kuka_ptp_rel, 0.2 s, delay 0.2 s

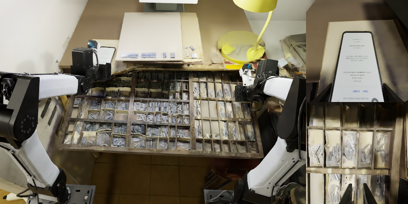R joints -14 103 61 -18 -9 -14, 414 -367 68, 50 3 -86, 3 -100 -2, 18. L joints -8 102 56 14 -4 -2, 492 228 139, 85 -5 -53, -7 -100 -1, 77. Camera -104 -12 736, 58 1 -82, 3 -100 1

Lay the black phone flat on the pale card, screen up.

R: PTP_REL {A1 -0.13, A2 0.03, A3 0.04, A4 -0.02, A5 -0.06, A6 -0.09}
R: GRIP(17.1)
L: PTP_REL {A1 0.11, A2 0.70, A3 -0.56, A4 1.29, A5 0.30, A6 -0.19}
L: GRIP(66.4)
